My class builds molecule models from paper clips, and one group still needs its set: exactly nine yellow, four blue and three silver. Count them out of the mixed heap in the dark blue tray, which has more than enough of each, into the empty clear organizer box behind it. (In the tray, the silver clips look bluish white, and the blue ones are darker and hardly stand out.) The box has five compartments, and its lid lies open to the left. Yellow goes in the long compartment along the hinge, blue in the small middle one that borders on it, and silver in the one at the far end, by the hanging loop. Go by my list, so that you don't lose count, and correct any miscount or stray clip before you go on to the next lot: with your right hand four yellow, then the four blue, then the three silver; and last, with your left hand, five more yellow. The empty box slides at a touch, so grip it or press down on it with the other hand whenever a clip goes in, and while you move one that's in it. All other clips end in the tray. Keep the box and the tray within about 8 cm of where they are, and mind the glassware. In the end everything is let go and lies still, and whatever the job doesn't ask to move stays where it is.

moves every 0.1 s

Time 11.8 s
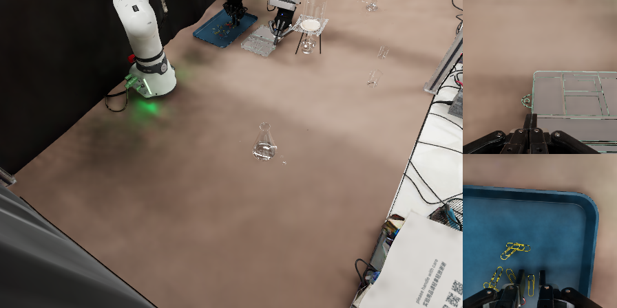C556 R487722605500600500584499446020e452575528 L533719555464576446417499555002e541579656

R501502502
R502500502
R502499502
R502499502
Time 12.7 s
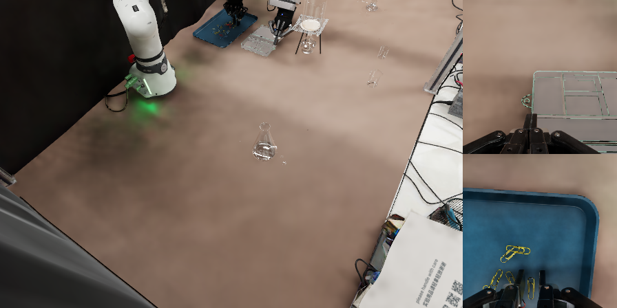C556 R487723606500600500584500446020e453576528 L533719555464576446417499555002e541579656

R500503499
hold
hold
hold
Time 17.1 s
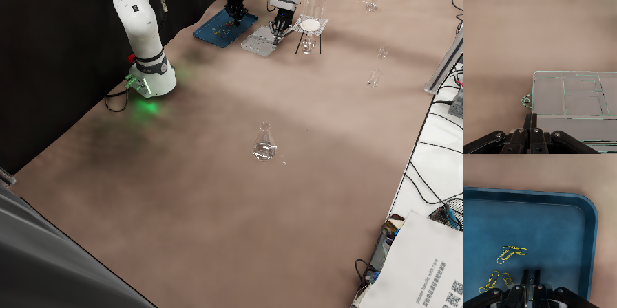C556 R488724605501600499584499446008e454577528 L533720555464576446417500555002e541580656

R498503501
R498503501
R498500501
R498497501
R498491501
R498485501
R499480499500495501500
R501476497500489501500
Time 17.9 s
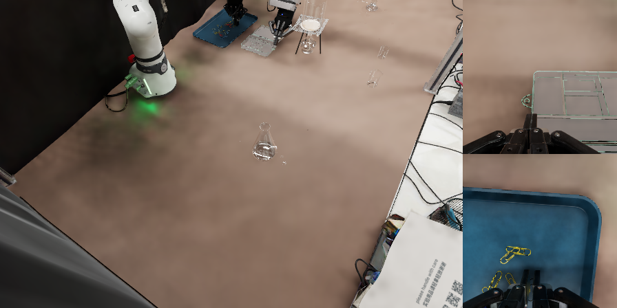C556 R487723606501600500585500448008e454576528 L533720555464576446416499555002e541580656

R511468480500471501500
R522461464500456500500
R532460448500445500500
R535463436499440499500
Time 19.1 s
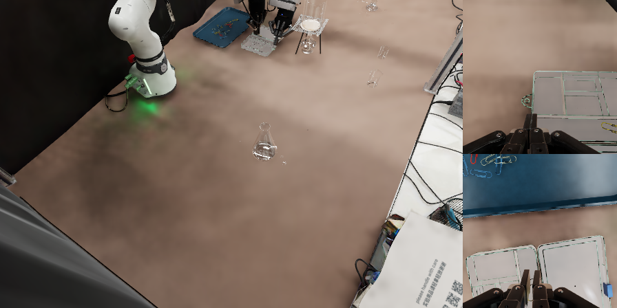C556 R514716572500600501564499577008e460573501 L533720555464576446416499555002e541580656

R502504485499484500500
R498502494499491499500
R499500497499494499500
R501499497499496498500
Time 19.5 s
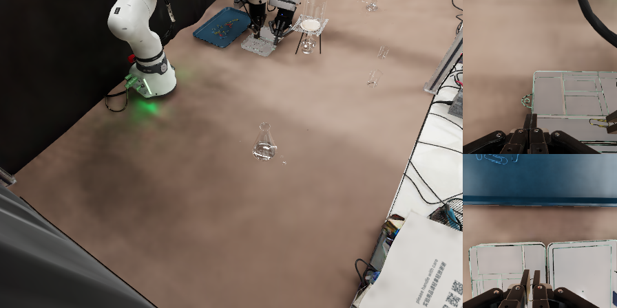C556 R513719570498600501557500582008e462575499 L533720555464576446416499555002e541580656

R502498497499497498500
R503497497499497498500
R504496497500498498500
R504495497
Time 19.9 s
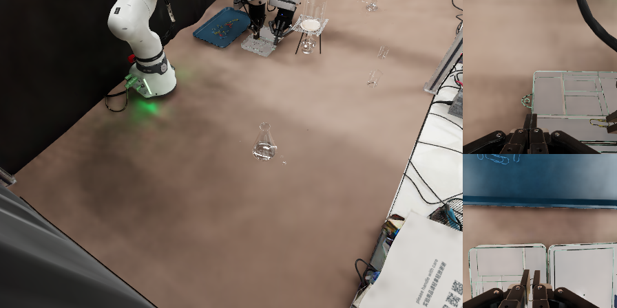C556 R513720570498600501557500582008e462575499 L533720555464576446416499555002e541580656

R504495497
R504495497
R504494496
R504494496
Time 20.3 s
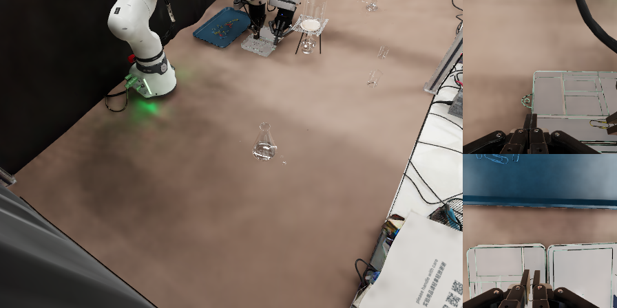C556 R513720571499600501556500583008e463575499 L533720555464576446416499555002e541580656

R503494496
R503495496
R502495496
R501495496
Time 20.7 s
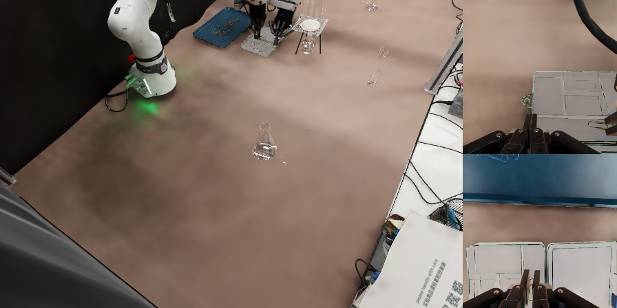C556 R514720570499600501556499583008e462575499 L533720555464576446416499555002e541580656

R500495497
R499496497
R497498498
R496500498
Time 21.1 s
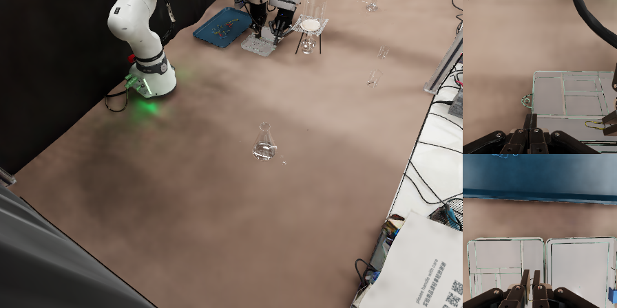C556 R515719570501600501555499583008e462574499 L533720555464576446416499555002e541580656

R495501499
R496501499
R498500500
hold
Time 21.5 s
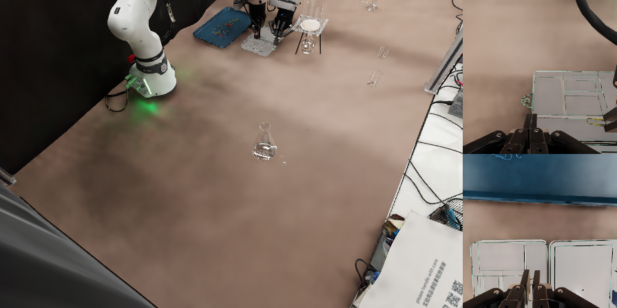C556 R514719570500600501555499583008e462574499 L533720555464576446416499555002e541580656

hold
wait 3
R500500500500500500517
R500500500500500500517
R500496500500500500516
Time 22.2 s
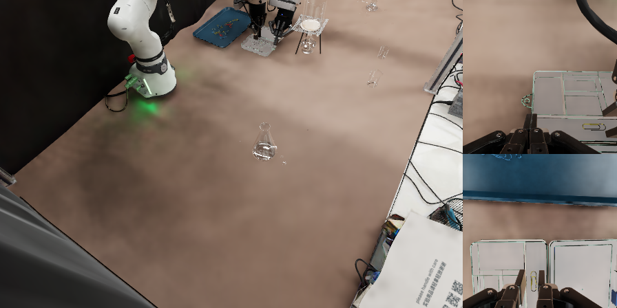C556 R514719570500600501555499583022e461574499 L533720555464576446416499555002e541580656

R500493500500500500505
R497489504499496500500
R494487507499493501500
R482485525499481501500
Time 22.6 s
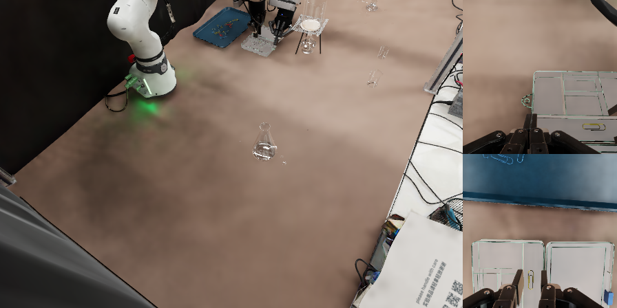C556 R513716572501600501551499586024e460573499 L533720555464576446416499555002e541580656

R472485541499471501500
R463488556499463501500
R460492564499459501500
R461498569499456500500
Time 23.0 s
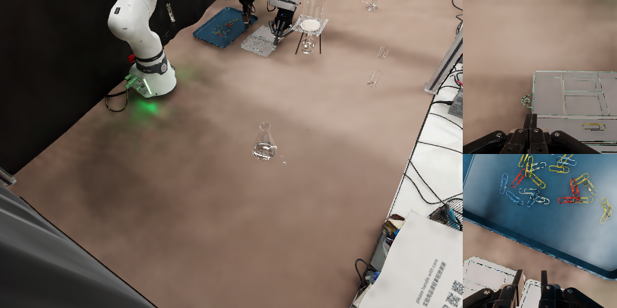C556 R501711587501600501516499599024e459572503 L533720555464576446416499555002e541580656

R464504572499455500500
R466513574500456501500
R467520575500457503500
R474529564501463504500
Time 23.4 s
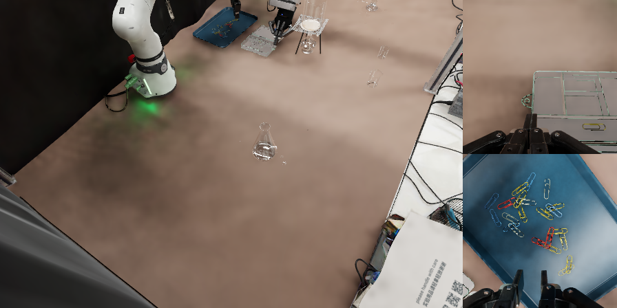C556 R488711606503600499470501595024e461576512 L533720555464576446416499555002e541580656

R481535554501468504500
R492534536501478504500
R500531522500486503500
R505524513500493503500
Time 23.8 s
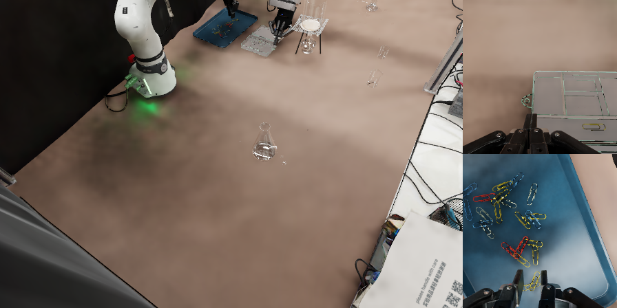C556 R482717615501600501449500586024e466583517 L533720555464576446416499555002e541580656

R506517509500496502500
R506513508
R505511508
R504511507
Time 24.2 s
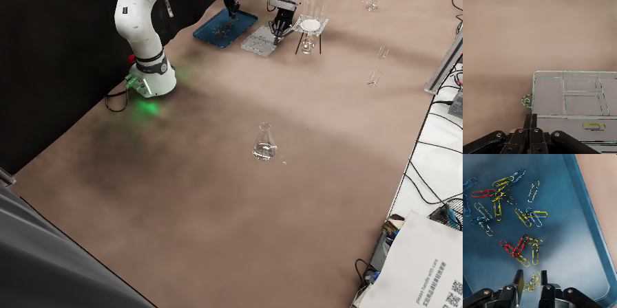C556 R483718616500600501448499585024e467585518 L533720555464576446416499555002e541580656

R504511507
R503511507
R501509506
R500506504
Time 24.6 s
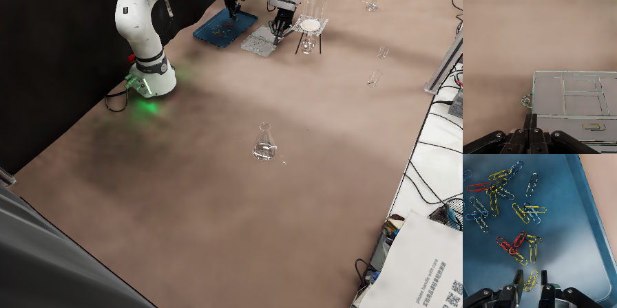C556 R484720617499600501447499585024e468587519 L533720555464576446416499555002e541580656

R500502502
hold
R501497499
R500496498
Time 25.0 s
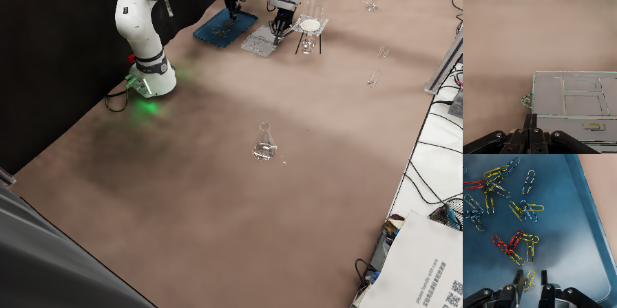C556 R484721618499600501447499585024e469589519 L533720555464576446416499555002e541580656

R500497498
R500497498
R500497498
R500497498
R500497498
R500497498
R499499497
R498502497
R497504496
R497505496
R498506497
R499507497
R499506497
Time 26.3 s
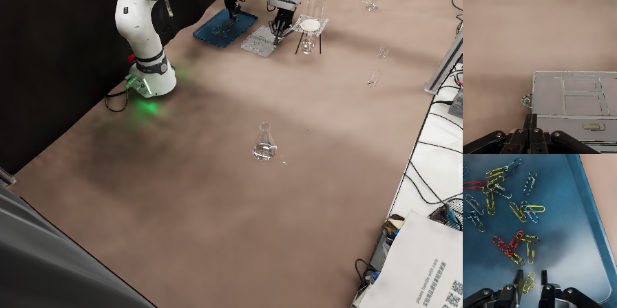C556 R484721618499600500446499584024e469589519 L533720555464576446416499555002e541580656

R499506498
R498505498
R498505499
R498505499
R498505499
R499504499
R499503500
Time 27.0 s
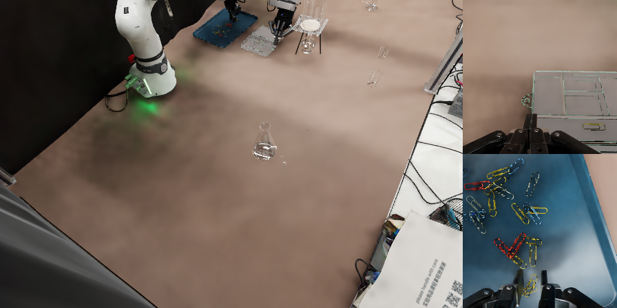C556 R483722617499600500446500584024e469589520 L533720555464576446416499555002e541580656

R499501502
R499501502
hold
hold
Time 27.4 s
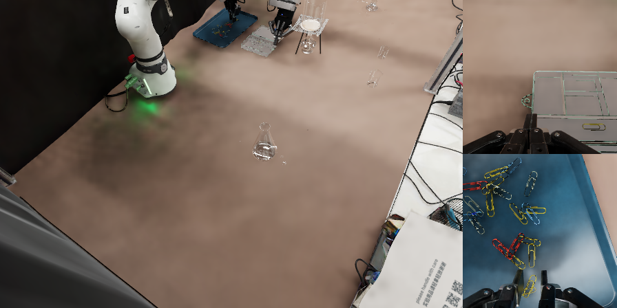C556 R483723617499600500447499585024e469589520 L533720555464576446416499555002e541580656

R500502501
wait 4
R500502501
R500503501
R500503501
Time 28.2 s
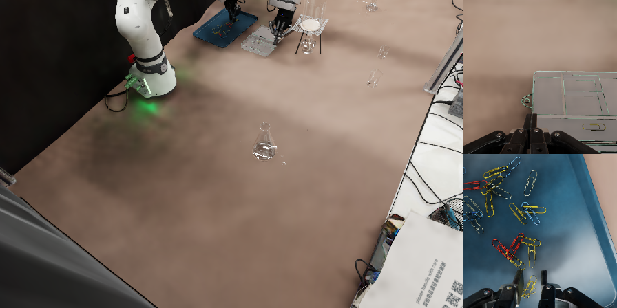C556 R483723617500600500447500585024e469589520 L533720555464576446416499555002e541580656

R499502501
R499502501
R499502501
R499502501
R499502501
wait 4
R500503501
R500503501500499500483
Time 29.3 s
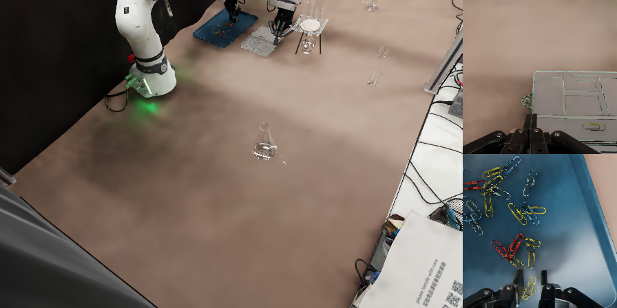C556 R483724617500600500447500585024e469589520 L533720555464576446416499555002e541580656

R500503501500499500483
R500503501500500500483
R500503499
R501503499
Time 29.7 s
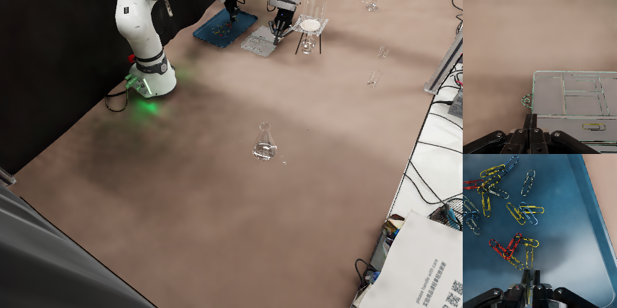C556 R483724617500600501447499585008e469589520 L533720555464576446416499555002e541580656

R501503499
R501500499
R501497499
R501491499
R501485499
R503479495499505500500
R504472492499510500500
R516465470499526501500
R527458447498540501500
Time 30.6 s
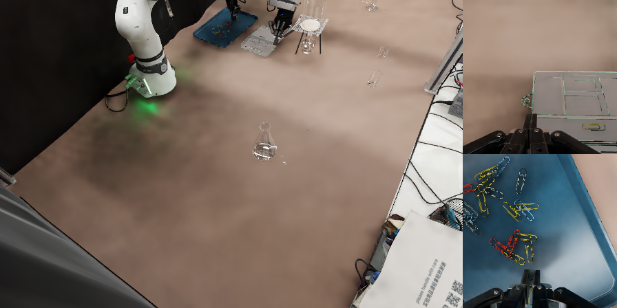C556 R486721616499600502460498592008e469587517 L533720555464576446416499555002e541580656

R537460424498551500500
R541465409498556499500
R538475405498557499500
R535484405498556499500
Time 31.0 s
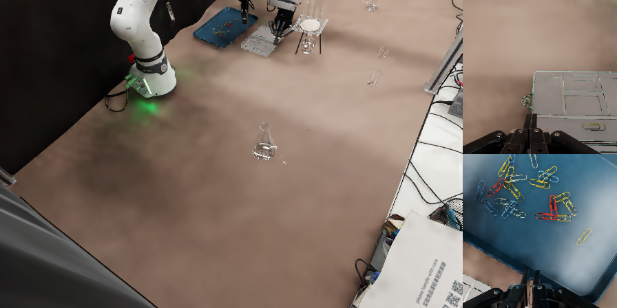C556 R501715594498600502516498599008e465579505 L533720555464576446416499555002e541580656

R528494420498547499500
R521501435498538499500
R510501460498524499500
R501499479499515499500
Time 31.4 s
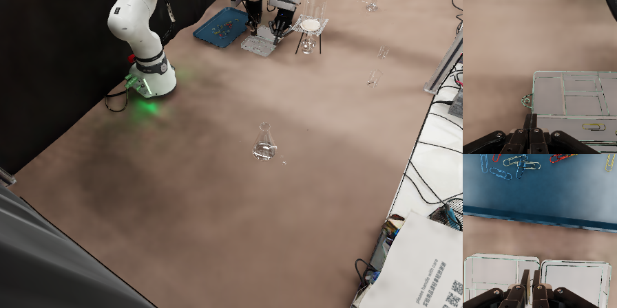C556 R510719575499600501550500586008e463575499 L533720555464576446416499555002e541580656

R497496491499508499500
R496495497499504499500
R496495498
R497495498
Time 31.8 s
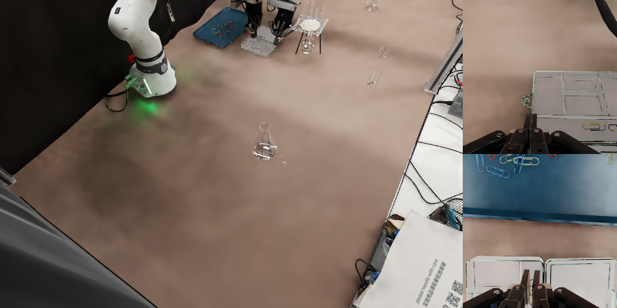C556 R510720574499600500554501584008e463575500 L533720555464576446416499555002e541580656

R498494498
R499493498
R499493498
R499493498
R499493498
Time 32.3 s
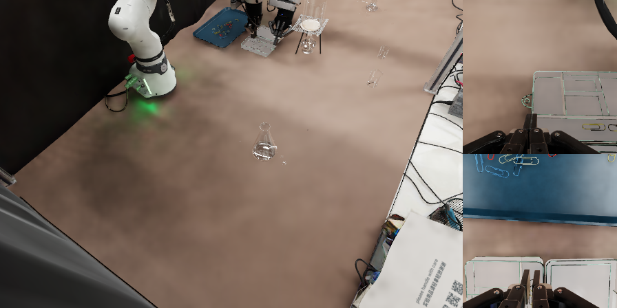C556 R510720574499600500554500584008e463575500 L533720555464576446416499555002e541580656

R499493498
R499493498
R498494497
R498496497
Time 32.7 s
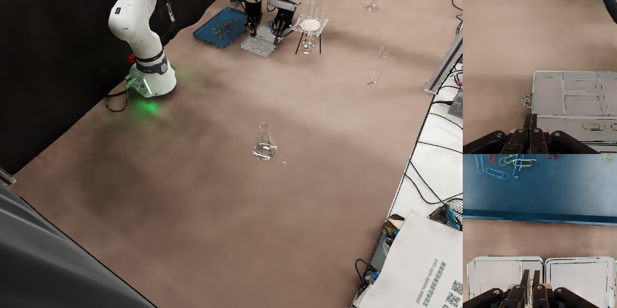C556 R509719574500600500555500584008e461574501 L533720555464576446416499555002e541580656

R499498497
hold
hold
R500502500
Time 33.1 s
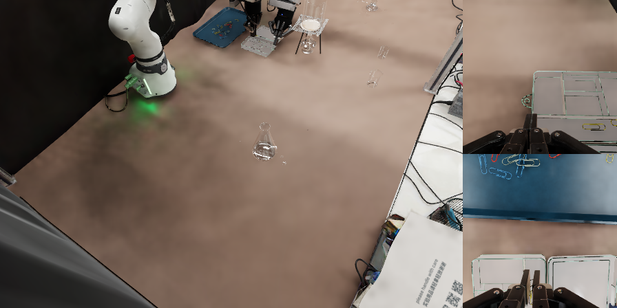C556 R509718573500600500555500583008e460573501 L533720555464576446416499555002e541580656

R500502501
R500502502
R500502502
R500502502
R500502502
R500502502
R500502502
R500501501501499500517
R500501501501499500517
R500498501501500500517
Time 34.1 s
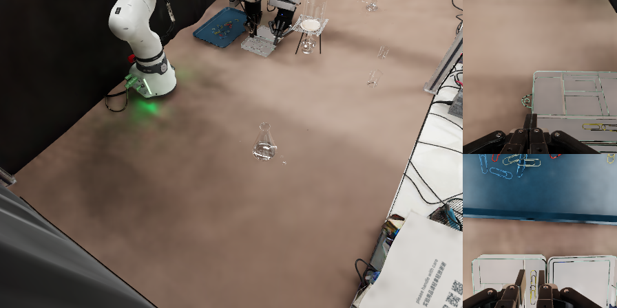C556 R509718573500600500555500584022e460573501 L533720555464576446416499555002e541580656

R500495501501500500506
R498490506
R497486510
R488482531500503500500
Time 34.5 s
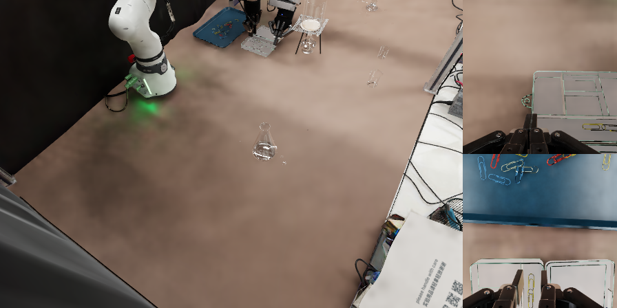C556 R508717576499600501555499584024e460573502 L533720555464576446416499555002e541580656

R481480549500504500500
R474484565498506499500
R470489575497508499500
R469499579497508499500
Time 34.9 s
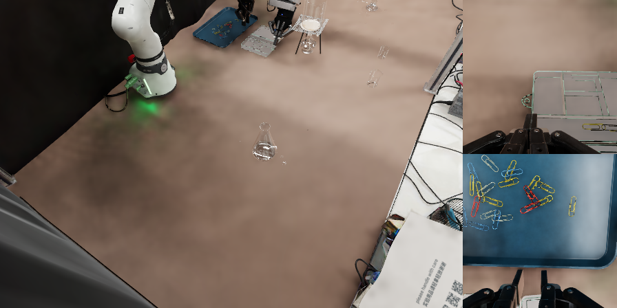C556 R498713594500600502557499582024e459573510 L533720555464576446416499555002e541580656

R472509578498509500500
R481522563499508501500
R489531549499508501500
R500530528499506501500
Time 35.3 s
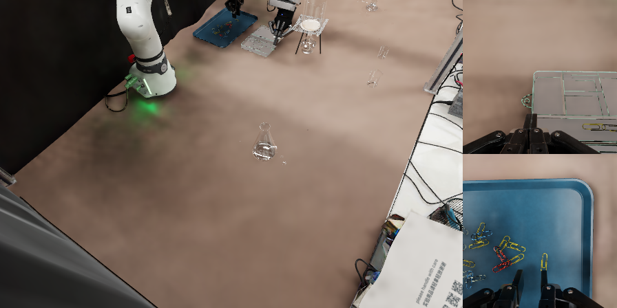C556 R488716613499600502561499579024e460578522 L533720555464576446416499555002e541580656

R508525514498505500500
R512516505499504499500
R512507502499503498500
R510502501499503497500
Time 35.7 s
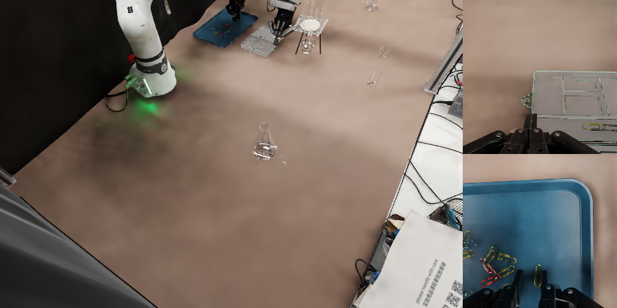C556 R488721616497600501563501578024e463583524 L533720555464576446416499555002e541580656

R508500501499503497500
R508500501498502497500
R508500501499502497500
R506501501499502498500
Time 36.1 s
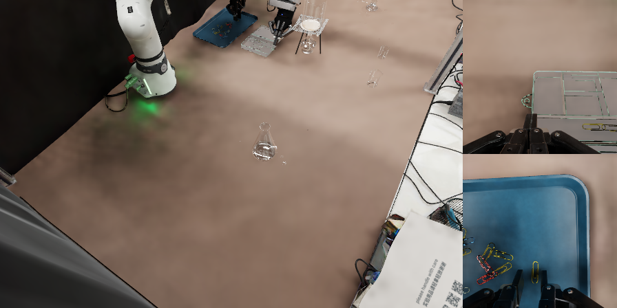C556 R490721616500600501563499577024e463583525 L533720555464576446416499555002e541580656

R503501501
R501502501
hold
R499501501
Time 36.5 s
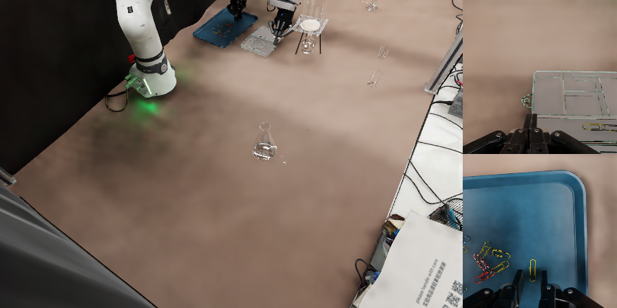C556 R491722616500600500564500577024e463584525 L533720555464576446416499555002e541580656

hold
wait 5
R499501499
R499503500
R499505500
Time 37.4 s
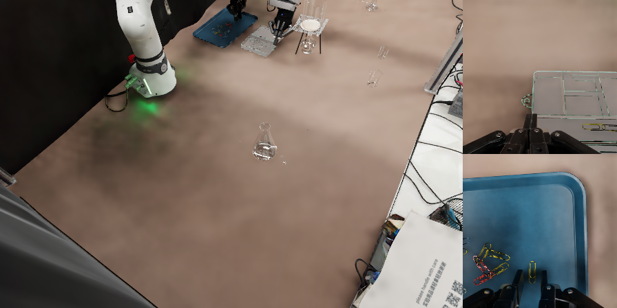C556 R490722616500600500564500577024e463584525 L533720555464576446416499555002e541580656

R499506500
R499506500
R500505500
R501504501
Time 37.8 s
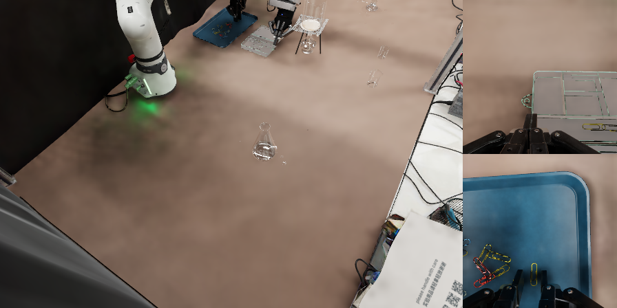C556 R490723616500600500564500577024e464585525 L533720555464576446416499555002e541580656

R501504501
R502503501
R501503501
R502502501
R502502501
R501502501
R501502501
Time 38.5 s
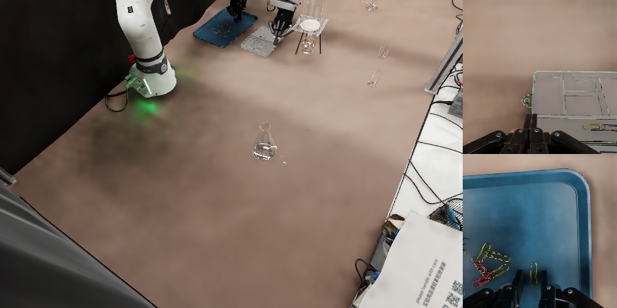C556 R490724616500600500564500577024e464585525 L533720555464576446416499555002e541580656

R500501502
hold
R500501501
R500502500
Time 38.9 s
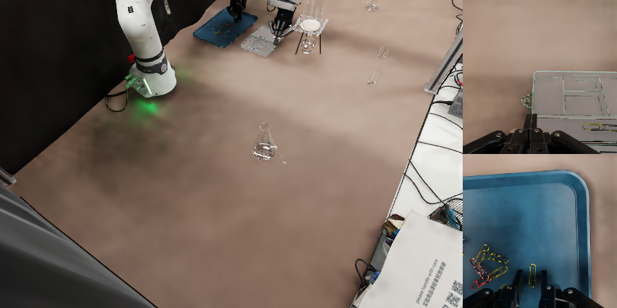C556 R490724616500600500564500577024e464585526 L533720555464576446416499555002e541580656

R500502500500501500483
R500502500500501500483
R500503499500500500483
R499503498
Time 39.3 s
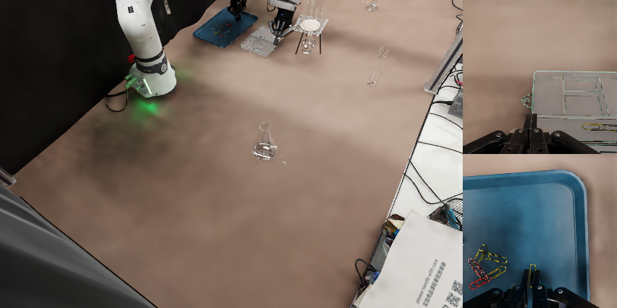C556 R490724616500600501565499576008e464585526 L533720555464576446416499555002e541580656

R499503498
R499503498
R499500498
R499497498
R499491498
R499485498
R500479495
R501473492
R511465471499497500500
R521459448498495500500
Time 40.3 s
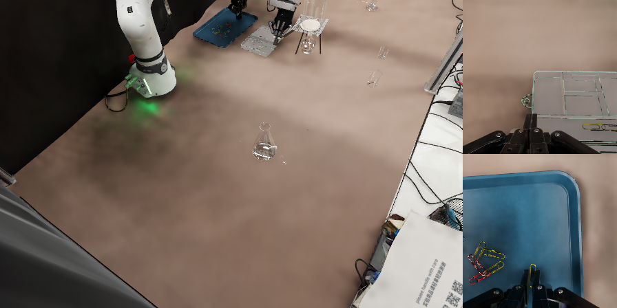C556 R493720616501600502564498577008e464584523 L533720555464576446416499555002e541580656

R528462425498493501500
R530467410498492501500
R527477405498492501500
R524486408498493501500
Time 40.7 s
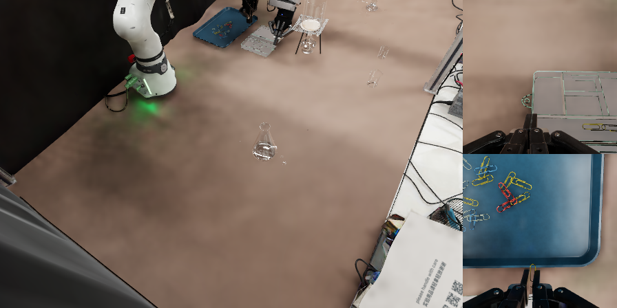C556 R507715593501600501559499580008e463577509 L533720555464576446416499555002e541580656

R516496425499494501500
R510502440500494501500
R501502463500495501500
R497501479499496500500
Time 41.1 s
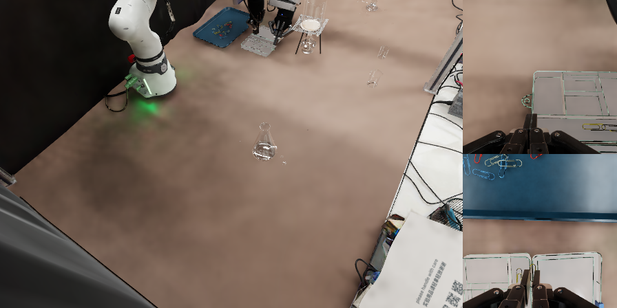C556 R512718577499600501557500582008e463575501 L533720555464576446416499555002e541580656

R495499490499497500500
R495499495499497499500
R496499496500497499500
R496500496
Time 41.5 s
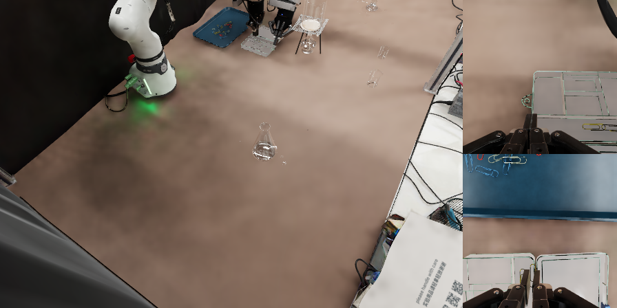C556 R512719576499600501556500583008e463576501 L533720555464576446416499555002e541580656

R497499496
R497498496
R497497497
R497496497
R497496497
R497496497
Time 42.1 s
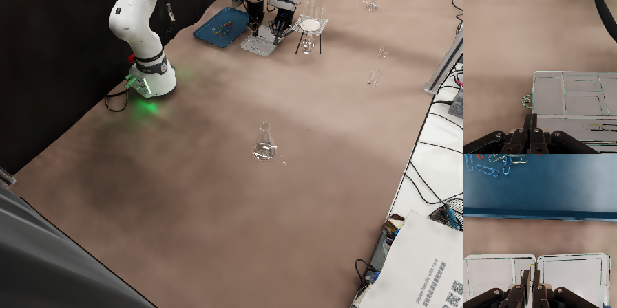C556 R512720575499600501556500583008e463576501 L533720555464576446416499555002e541580656

R498496497
R499496497
R499496496
R499496496
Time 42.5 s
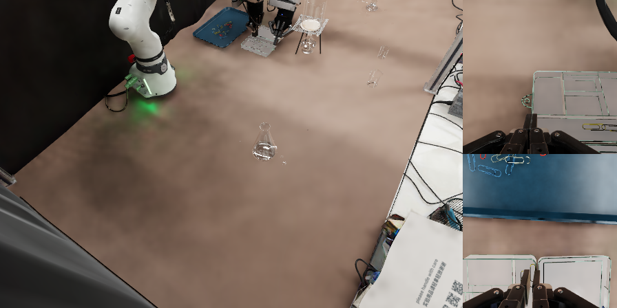C556 R511720576499600501555499584008e463575501 L533720555464576446416499555002e541580656

R499496496
R500496497
R500497498
R500498499
